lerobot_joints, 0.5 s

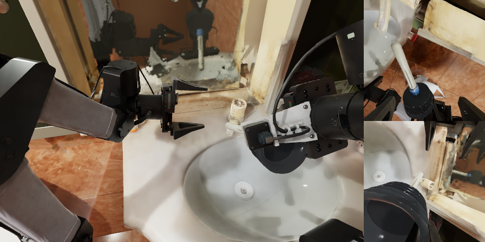R joints 26 41 60 -65 2 -87, 184 -141 253, 62 27 -73, 68 27 68, 11. L joints -16 92 34 44 67 -107, 288 -10 174, 10 -99 -11, 51 -4 86, 84. Camera -84 22 543, 67 2 -74, 2 -100 0
{"right_j1.pos": 25.5, "right_j2.pos": 41.3, "right_j3.pos": 60.0, "right_j4.pos": -65.0, "right_j5.pos": 1.9, "right_j6.pos": -86.8, "right_grip.pos": 12, "left_j1.pos": -16.2, "left_j2.pos": 91.5, "left_j3.pos": 33.9, "left_j4.pos": 43.9, "left_j5.pos": 67.2, "left_j6.pos": -107.1, "left_grip.pos": 92}

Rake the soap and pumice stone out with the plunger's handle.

{"right_j1.pos": 17.2, "right_j2.pos": 37.2, "right_j3.pos": 61.5, "right_j4.pos": -70.7, "right_j5.pos": 7.1, "right_j6.pos": -82.7, "right_grip.pos": 0, "left_j1.pos": -16.2, "left_j2.pos": 91.5, "left_j3.pos": 33.9, "left_j4.pos": 43.9, "left_j5.pos": 67.2, "left_j6.pos": -108.0, "left_grip.pos": 93}
